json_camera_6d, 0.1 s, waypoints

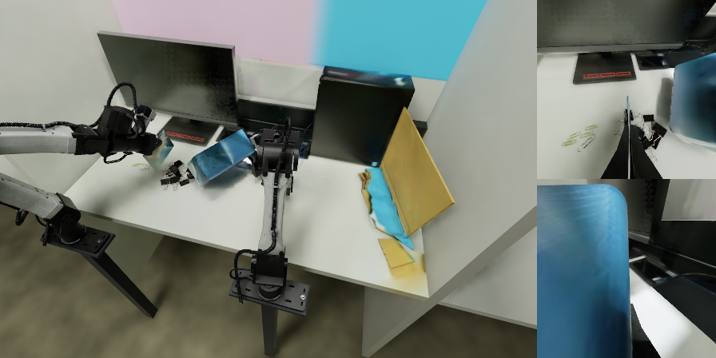R -72 -91 1047, -70 -43 57, 71 -51 49, 2. L -375 -125 954, 38 -12 92, 91 26 -34, 2. Camera 767, 0 -67 -74
{"right": {"position": [-0.072, -0.091, 1.047], "rotation": [-0.086, -0.747, -0.660, 0.708, -0.511, 0.487], "gripper": 0.002}, "left": {"position": [-0.375, -0.125, 0.954], "rotation": [0.195, -0.959, -0.206, 0.906, 0.257, -0.337], "gripper": 0.002}}

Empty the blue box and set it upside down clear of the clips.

{"right": {"position": [-0.072, -0.090, 1.048], "rotation": [-0.093, -0.745, -0.660, 0.717, -0.510, 0.475], "gripper": 0.000}, "left": {"position": [-0.350, -0.137, 0.953], "rotation": [0.202, -0.959, -0.200, 0.903, 0.261, -0.341], "gripper": 0.000}}
